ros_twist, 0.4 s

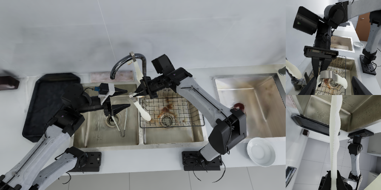R 277 24 232, -17 83 -53, -91 -34 -24, 8. L 228 58 311, 21 -96 -15, -97 -23 6, 60. Camera 10 -13 885, 37 0 -93, -1 -100 -1

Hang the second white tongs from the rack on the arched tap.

right_twist: {linear: {x: 0.001, y: 0.000, z: 0.000}, angular: {x: 0.00, y: 0.00, z: 0.00}}
right_gripper: {position: 0.000}
left_twist: {linear: {x: 0.008, y: -0.028, z: -0.003}, angular: {x: 0.01, y: 0.00, z: 0.00}}
left_gripper: {position: 0.060}
